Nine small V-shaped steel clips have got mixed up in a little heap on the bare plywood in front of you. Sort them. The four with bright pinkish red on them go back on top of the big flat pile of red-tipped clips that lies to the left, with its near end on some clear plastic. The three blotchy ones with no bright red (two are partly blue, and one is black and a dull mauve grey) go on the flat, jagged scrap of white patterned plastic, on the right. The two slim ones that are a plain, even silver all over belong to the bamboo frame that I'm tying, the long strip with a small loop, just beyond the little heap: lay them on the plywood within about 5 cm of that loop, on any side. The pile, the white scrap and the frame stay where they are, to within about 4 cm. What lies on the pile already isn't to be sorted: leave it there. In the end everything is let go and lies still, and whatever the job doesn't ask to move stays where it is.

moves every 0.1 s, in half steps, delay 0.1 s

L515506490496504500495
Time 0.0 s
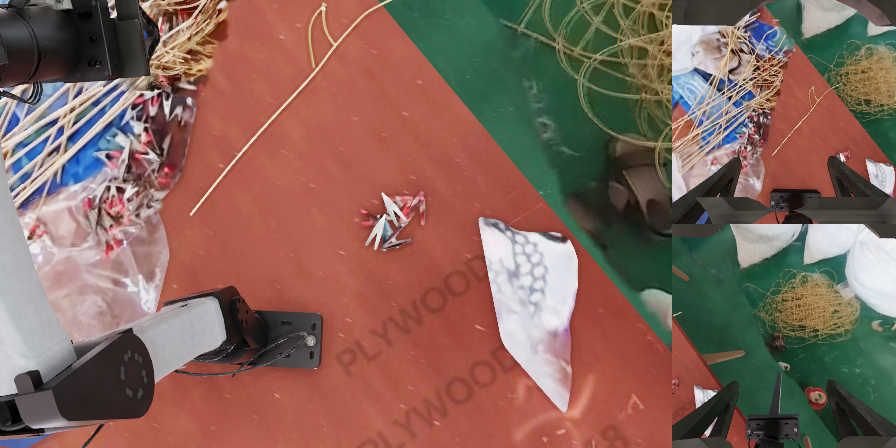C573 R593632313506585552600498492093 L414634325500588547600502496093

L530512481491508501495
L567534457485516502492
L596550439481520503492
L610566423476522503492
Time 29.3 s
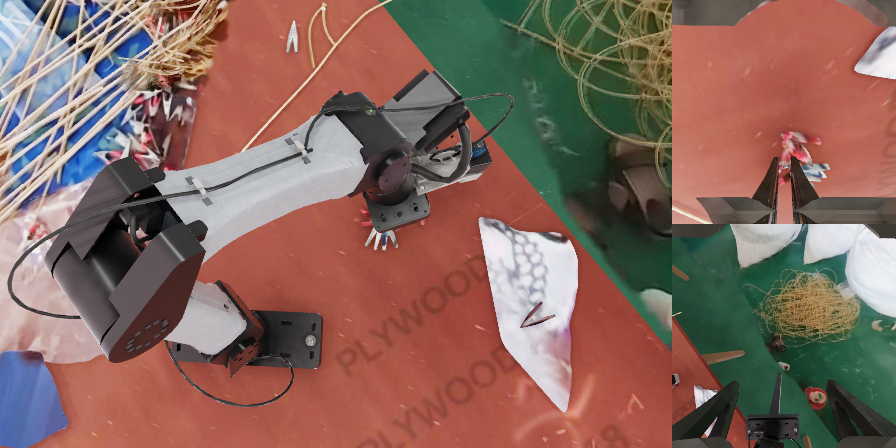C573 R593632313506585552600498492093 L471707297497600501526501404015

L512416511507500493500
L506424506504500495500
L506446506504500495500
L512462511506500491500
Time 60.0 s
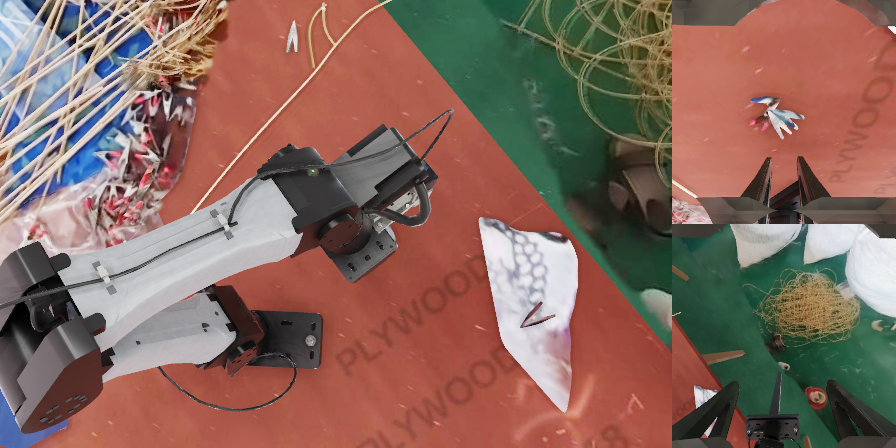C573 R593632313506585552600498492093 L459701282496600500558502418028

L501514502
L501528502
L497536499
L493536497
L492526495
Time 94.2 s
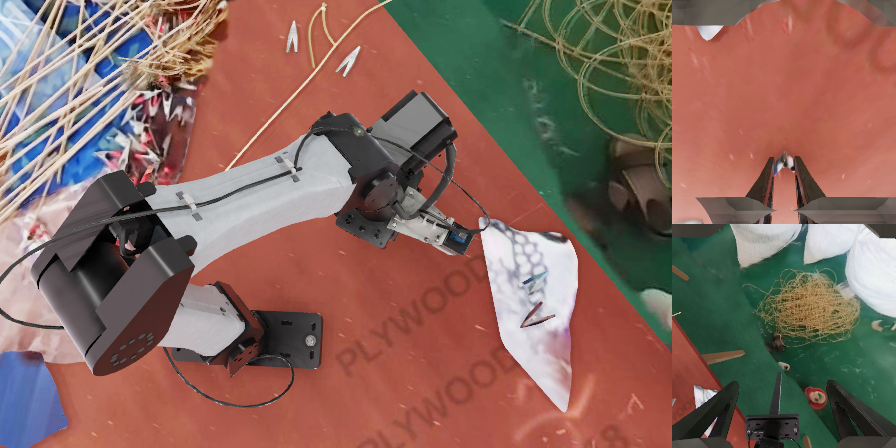C573 R593632313506585552600498492093 L468710294499600501450501413021

L497500499500500500492
L499500498500500500495
L499500498500500500495
L510482508504500495506
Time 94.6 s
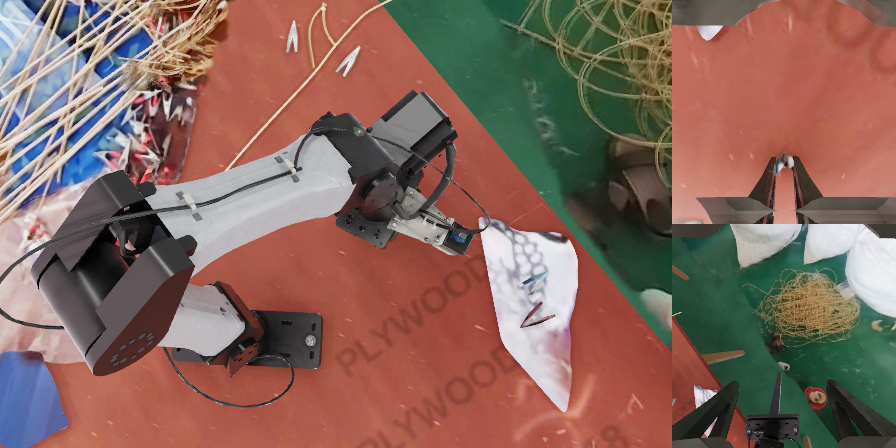C573 R593632313506585552600498492093 L468710294499600501450501413020

L521464518508500490500
L520436516508500490500
L520410516508500490500
L515406512506500494500
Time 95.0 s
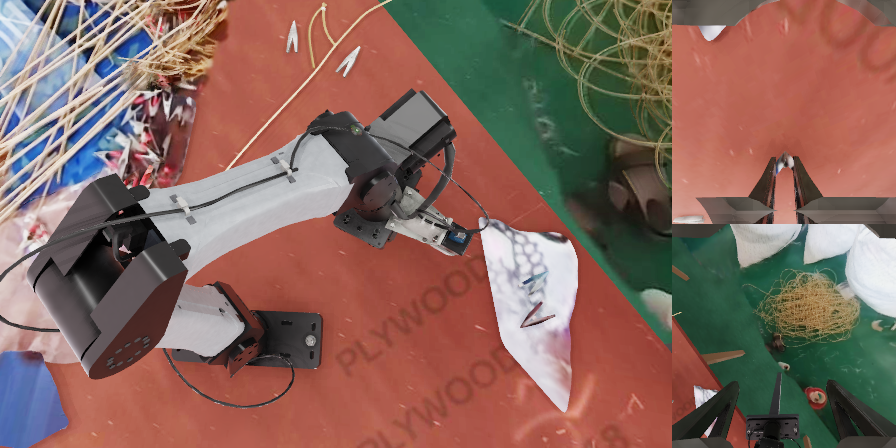C573 R593632313506585552600498492093 L467707293499600501450500413020

L506416506503500498500
L505444504
L514462510506500494500
L516470514507500493500
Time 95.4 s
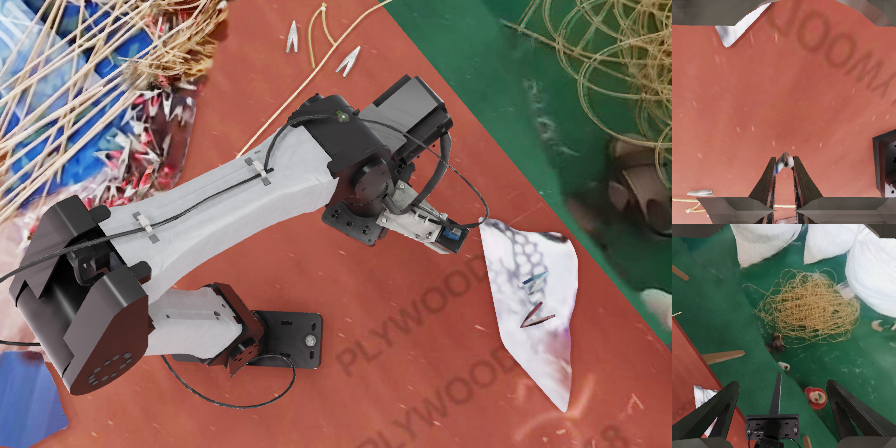C573 R593632313506585552600498492093 L466698292496600499450497413020

L516472514507500493500
L515472512507500493500
L516472514507500493500
L514478510506500494500
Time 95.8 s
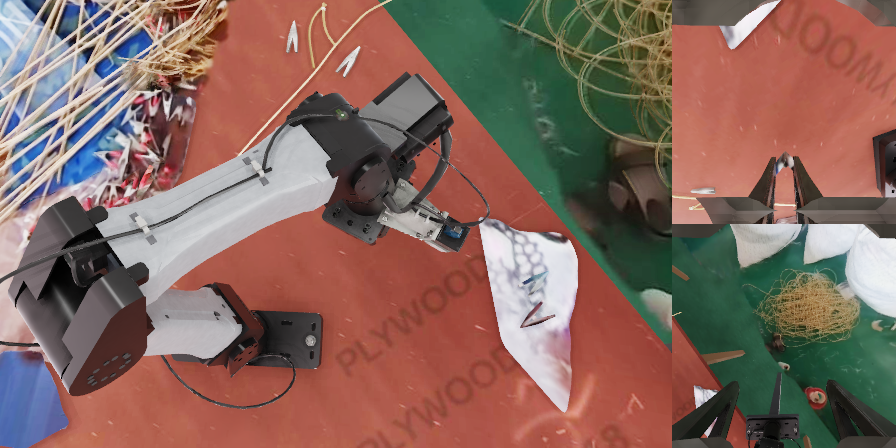C573 R593632313506585552600498492093 L466697293498600500450499413020

L507486507
L501494502
hold
hold
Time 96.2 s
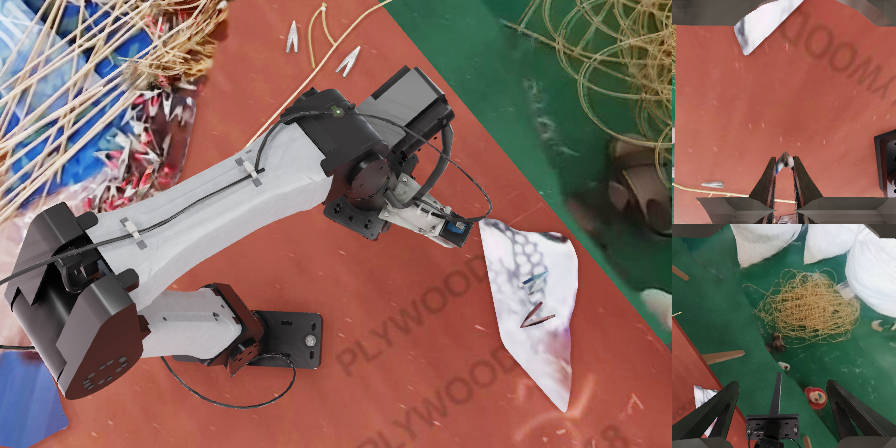C573 R593632313506585552600498492093 L468695294500600501450501413020

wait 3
L518506491499500503500
L539510483498502504500
L583512463
L615520450495498508500
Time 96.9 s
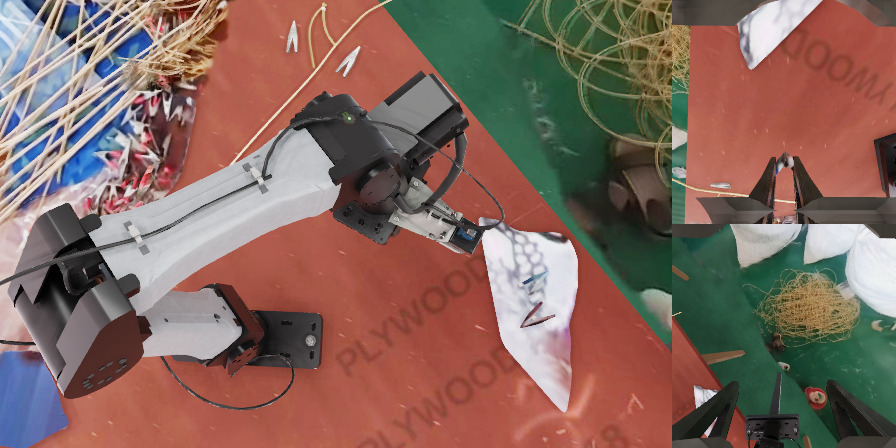C573 R593632313506585552600498492093 L473693292501600503447503415020

L638522441497494507500
L644524439497490507500
L631540445497488507500
L619560453499488506500
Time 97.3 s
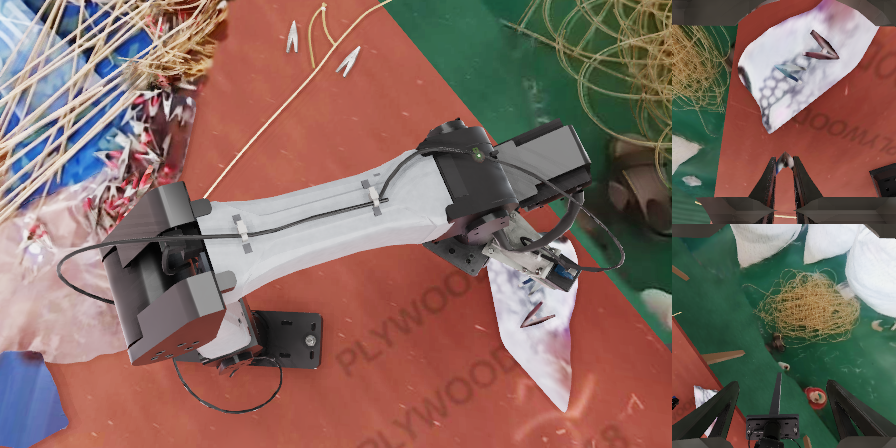C573 R593632313506585552600498492093 L498694282501600502443502418020

L563588465498488511500
L518606477495490515500
L494592490497490514500
L482576495496492512500
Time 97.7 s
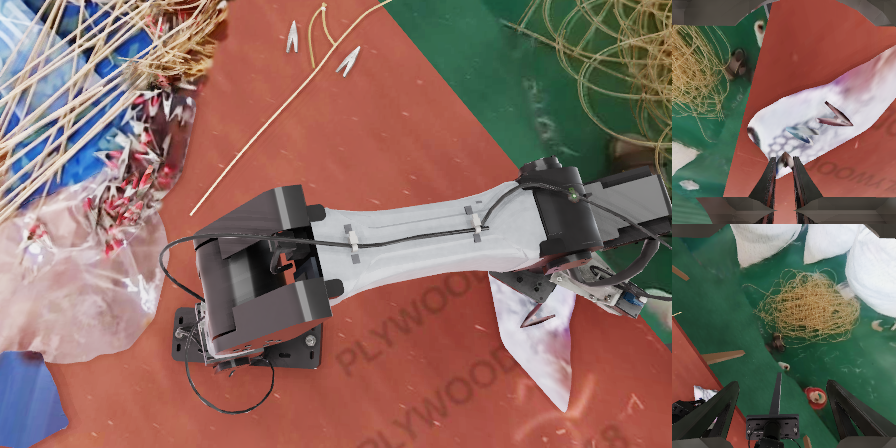C573 R593632313506585552600498492093 L510703277499600502444501417020

L488544500497494507500
L502518506500496500500
L500516504500496500514
L498516504498496501511
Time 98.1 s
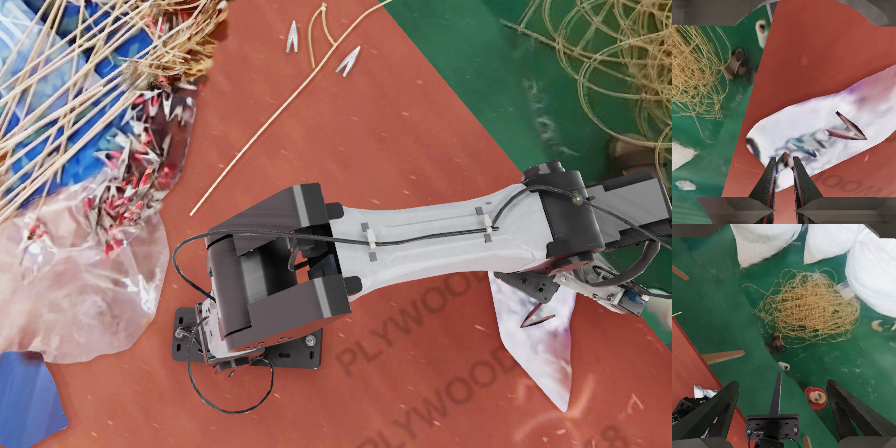C573 R593632313506585552600498492093 L511707277499600502446502416022

L496516505499496503505
L495516503
L495516503
L496516505
L495516503
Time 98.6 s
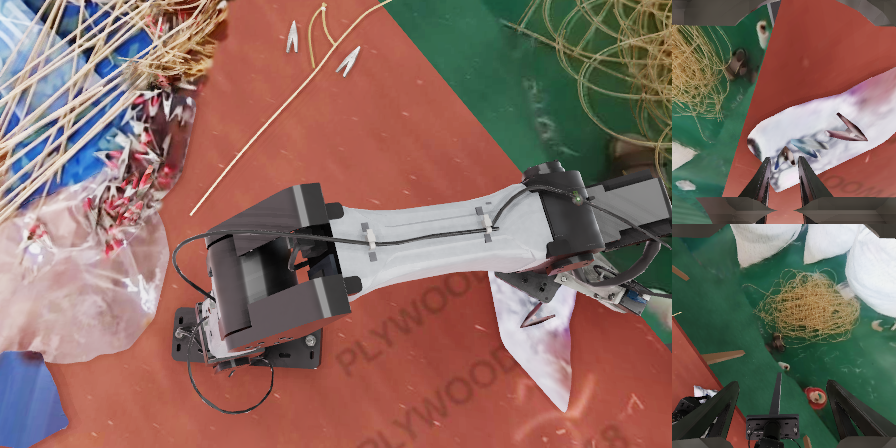C573 R593632313506585552600498492093 L512707277500600502446502416031

L494516502
L493516500
L493514500
L493510500
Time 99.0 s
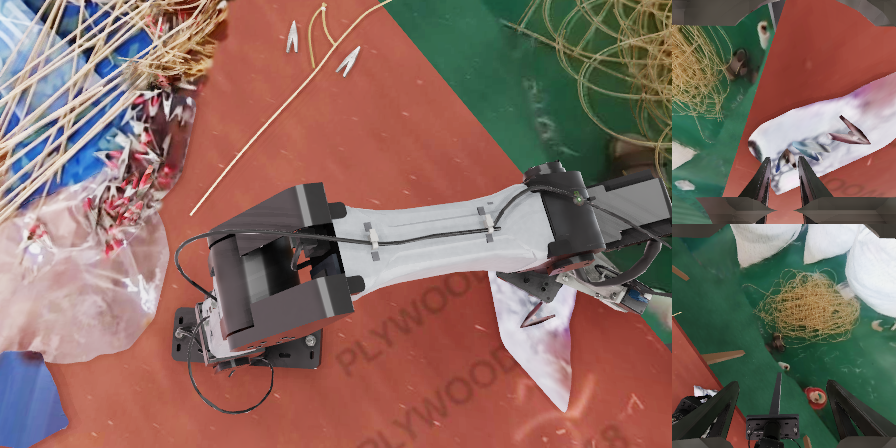C573 R593632313506585552600498492093 L512707277500600502447502415031

L494506499
L496504500
L496504500
L496504500
L496502500
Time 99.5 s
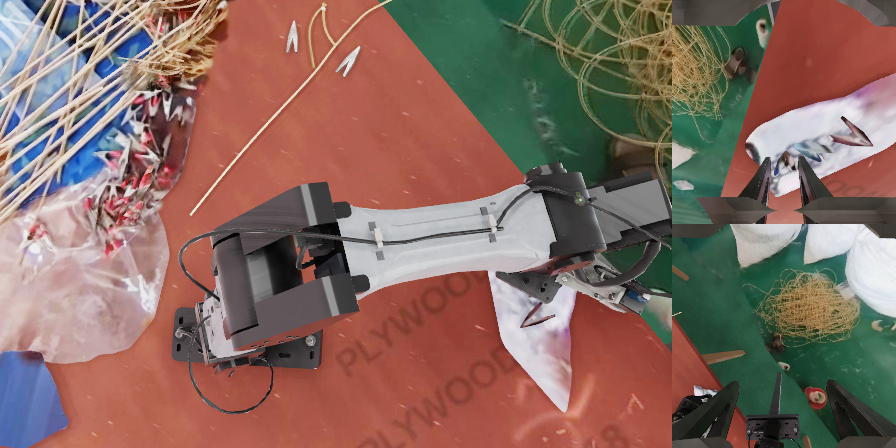C573 R593632313506585552600498492093 L512708277499600502447501415031

hold
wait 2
L512466504501500494500
L523432507501500487500
L515386509503496486500
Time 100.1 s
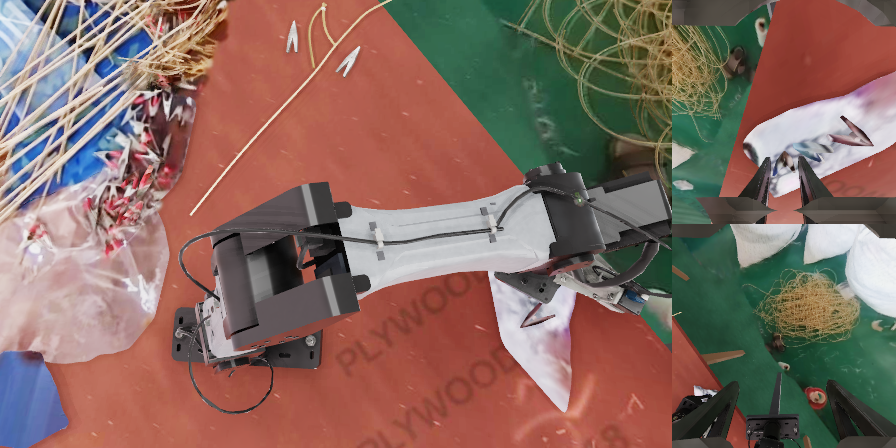C573 R593632313506585552600498492093 L511708277498600502447500415031

L506344513503492482500
L472328520502472480510
L445330525502454477510
L418346528500430478505
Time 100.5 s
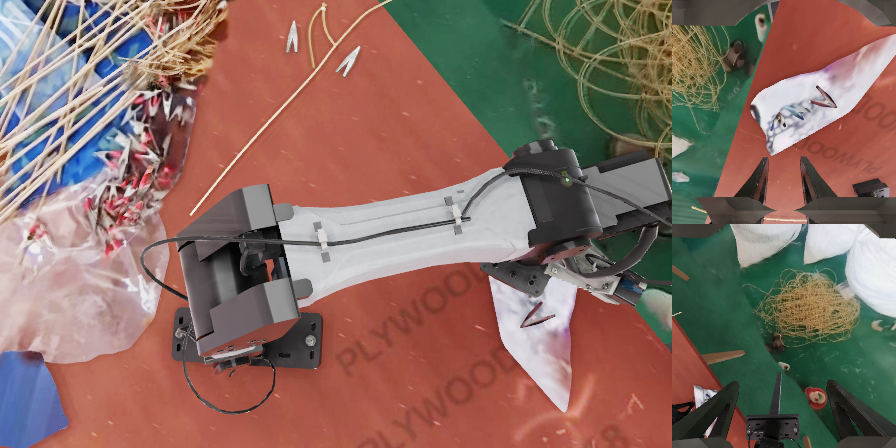C573 R593632313506585552600498492093 L505691278496600502453500412038

L406360527499414477500
L388378526498400478500
L380390524498390478500
L382406523499386479500
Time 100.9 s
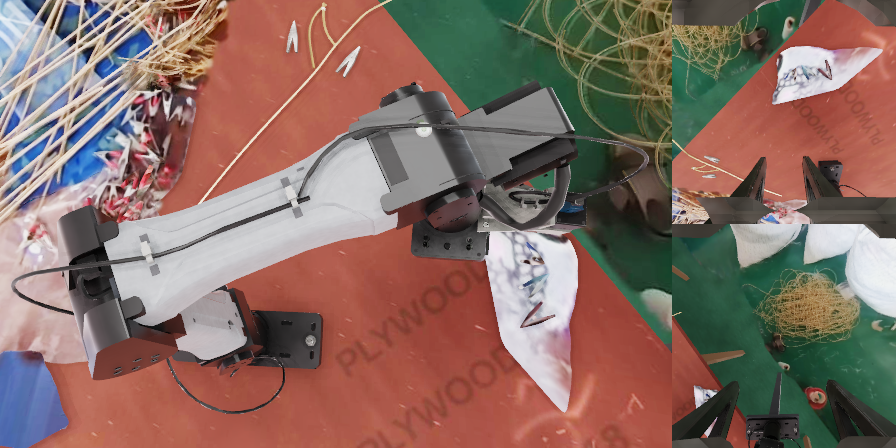C573 R593632313506585552600498492093 L488670284504600504495504400040

L388418521502386480500
L404436516503392482500
L417448515504400483500
L441468512504416491500
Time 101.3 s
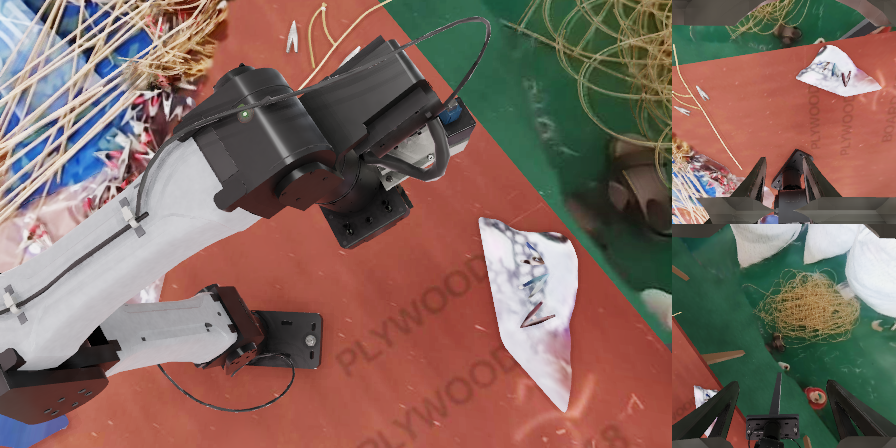C573 R593632313506585552600498492093 L471658287509599508550502413040

L457480511504430495500
L473490506502456499500
L479492501503472501500
L484490501504486500500
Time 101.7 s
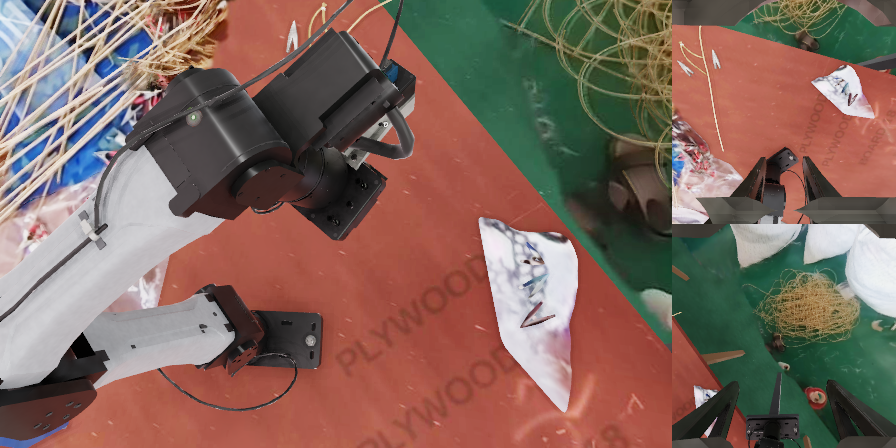C573 R593632313506585552600498492093 L466656289508599511575501433040

L486490500504492500500
L487490499
L486490497
L489490498
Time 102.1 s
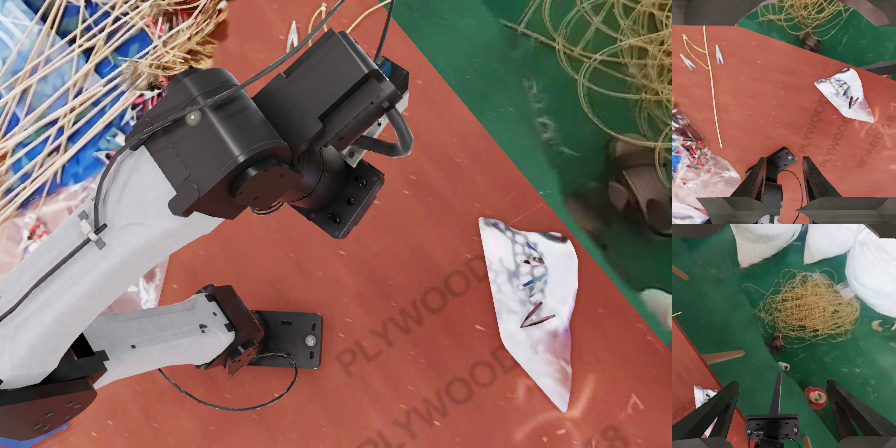C573 R593632313506585552600498492093 L465656289507599512577502437040

L493492500
L497496499
hold
hold
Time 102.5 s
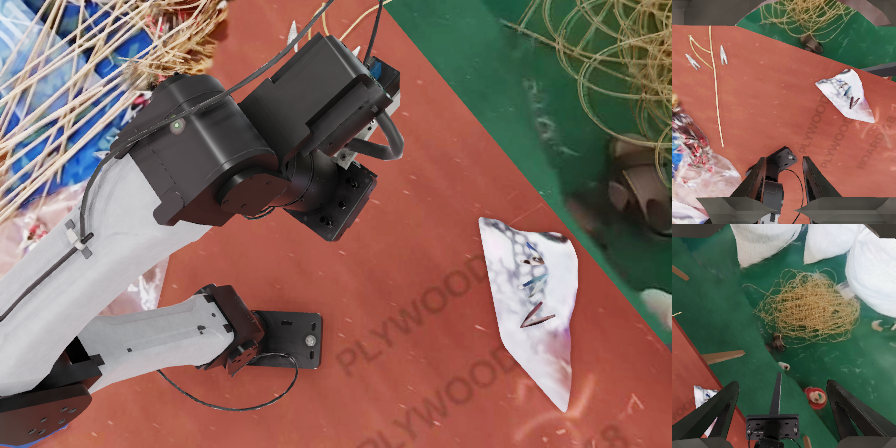C573 R593632313506585552600498492093 L464655289508599513578502437040

hold
hold
hold
hold
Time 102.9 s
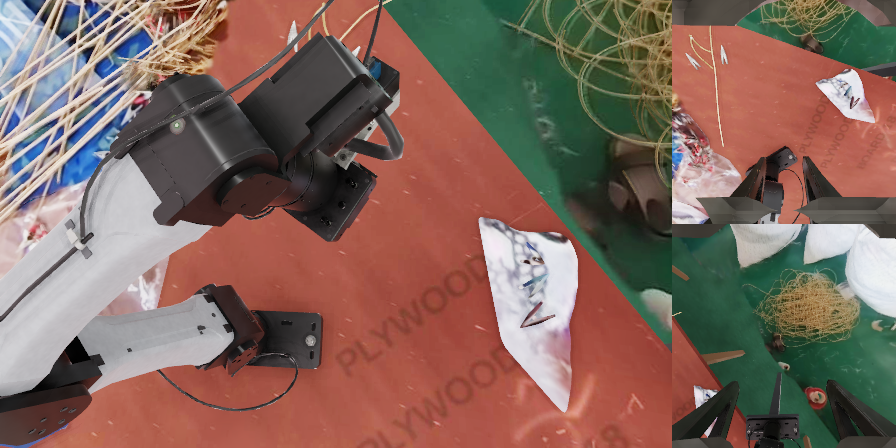C573 R593632313506585552600498492093 L464655289508599513578502437040

hold
hold
hold
hold
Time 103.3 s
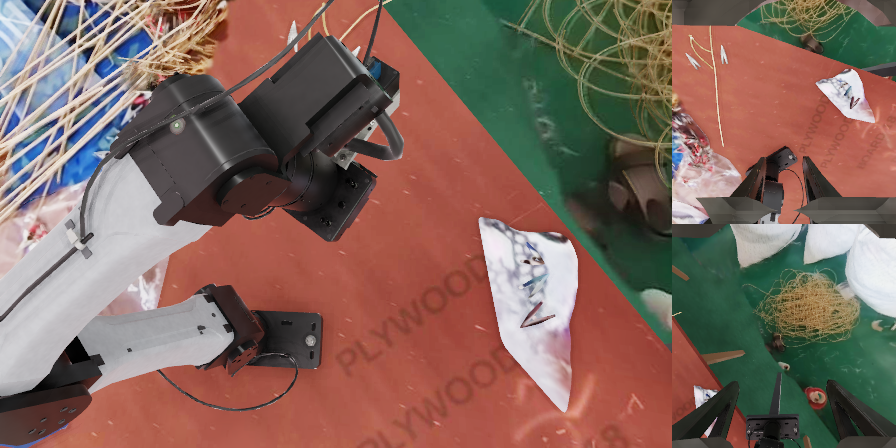C573 R593632313506585552600498492093 L464655289508599513578502437040

hold
hold
hold
hold
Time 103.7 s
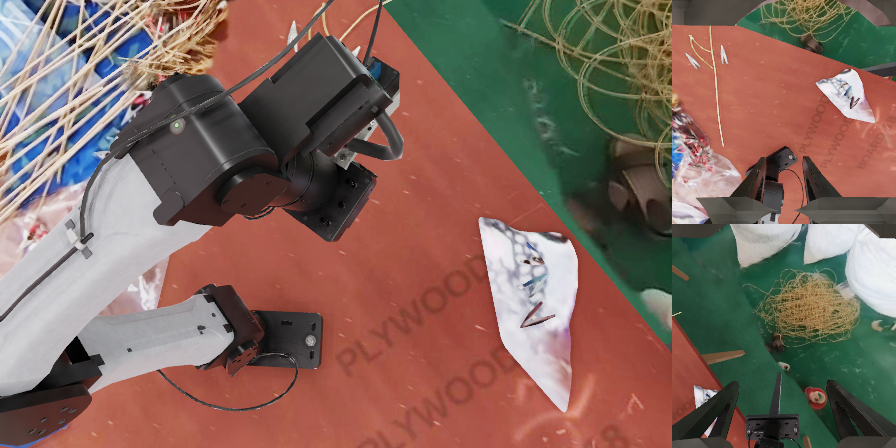C573 R593632313506585552600498492093 L464655289508599513578502437040

done
